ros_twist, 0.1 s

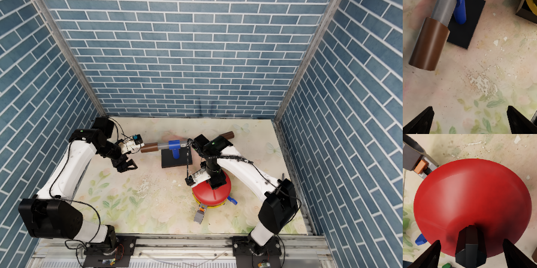R 226 -118 168, 1 -1 -100, 91 41 0, 74. L 300 237 204, 21 -37 -91, -86 -51 1, 86. Camera -108 -59 899, 63 -1 -78, 0 -100 2

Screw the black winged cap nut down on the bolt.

right_twist: {linear: {x: 0.000, y: 0.000, z: 0.000}, angular: {x: 0.00, y: 0.00, z: 0.00}}
right_gripper: {position: 0.074}
left_twist: {linear: {x: 0.000, y: 0.000, z: 0.000}, angular: {x: 0.00, y: 0.00, z: 0.00}}
left_gripper: {position: 0.086}
